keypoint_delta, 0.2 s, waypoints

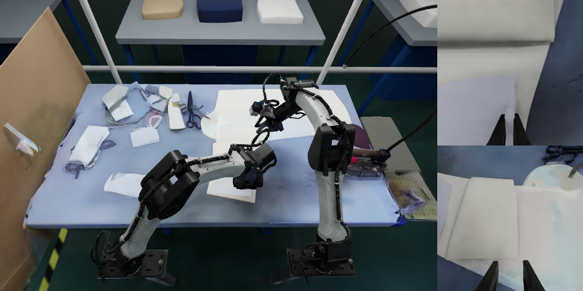R 168 721 575, -67 74 -6, -7 2 100, 26. L 129 805 369, 21 97 14, 98 -20 -9, 8. Camera 825, 1 83 56, 100 -1 0

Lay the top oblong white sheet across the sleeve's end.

R500499500499500503500500494 L506493504495499507511496505
